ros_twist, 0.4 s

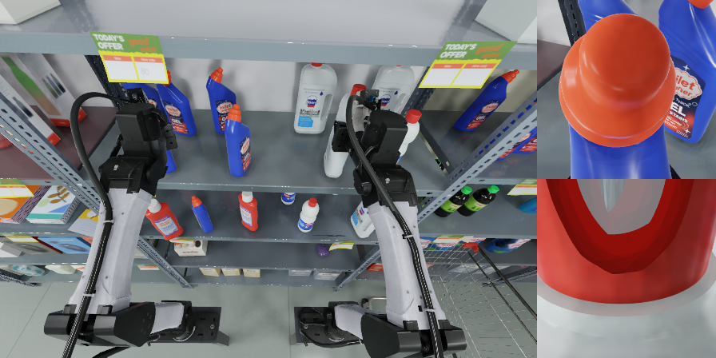R 408 -224 544, 98 0 -19, 0 -100 -1, 45. L 403 291 522, 88 38 -29, 39 -92 -4, 40. Camera -70 -11 898, 63 -2 -78, 0 -100 2

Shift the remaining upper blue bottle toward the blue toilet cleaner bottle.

right_twist: {linear: {x: -0.001, y: -0.001, z: -0.040}, angular: {x: 0.00, y: -0.01, z: -0.01}}
right_gripper: {position: 0.000}
left_twist: {linear: {x: -0.001, y: 0.001, z: -0.045}, angular: {x: 0.00, y: 0.00, z: 0.00}}
left_gripper: {position: 0.000}
